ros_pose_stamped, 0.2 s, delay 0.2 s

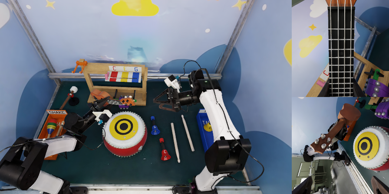R 298 -124 332, 1 94 -34, 33 -32 -89, 95. L 359 105 271, 68 -70 23, -24 -50 -83, 32. Camera -130 -60 893, 64 -1 -77, 0 -100 1
right_pose: {position: {x: 0.2979, y: -0.1245, z: 0.3317}, orientation: {x: -0.806, y: -0.132, z: -0.100, w: 0.568}}
right_gripper: {position: 0.0951}
left_pose: {position: {x: 0.3591, y: 0.1053, z: 0.2712}, orientation: {x: -0.380, y: 0.492, z: -0.779, w: 0.086}}
left_gripper: {position: 0.0319}

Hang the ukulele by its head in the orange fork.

right_pose: {position: {x: 0.2978, y: -0.1244, z: 0.3317}, orientation: {x: -0.806, y: -0.132, z: -0.099, w: 0.568}}
right_gripper: {position: 0.0954}
left_pose: {position: {x: 0.3898, y: 0.1635, z: 0.2586}, orientation: {x: -0.497, y: 0.359, z: -0.788, w: 0.051}}
left_gripper: {position: 0.0000}
